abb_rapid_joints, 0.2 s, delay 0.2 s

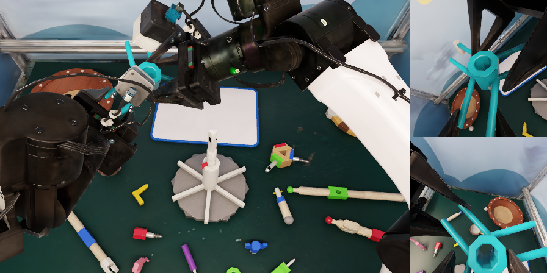R joints 38 109 127 -55 -41 -43, 319 77 375, 7 88 -47, 97 4 23, 55. L joints -49 61 71 -35 -36 23, 281 134 364, 93 -17 -33, -34 -73 -59, 42. Camera 4 10 703, 54 -1 -84, -1 -100 1
T_ROB_R: MoveAbsJ [37.6,109.4,127.3,-55.4,-41.0,-42.5], vmax, fine, tool0;
T_ROB_R: g_MoveTo 55.1;
T_ROB_L: MoveAbsJ [-49.2,60.8,71.1,-34.6,-36.2,23.3], vmax, fine, tool0;
T_ROB_L: g_MoveTo 41.7;

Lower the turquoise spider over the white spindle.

T_ROB_R: MoveAbsJ [38.1,109.6,127.3,-53.0,-39.9,-41.2], vmax, fine, tool0;
T_ROB_R: g_MoveTo 56.3;
T_ROB_L: MoveAbsJ [-49.2,60.8,71.1,-34.7,-36.2,23.3], vmax, fine, tool0;
T_ROB_L: g_MoveTo 0.0;
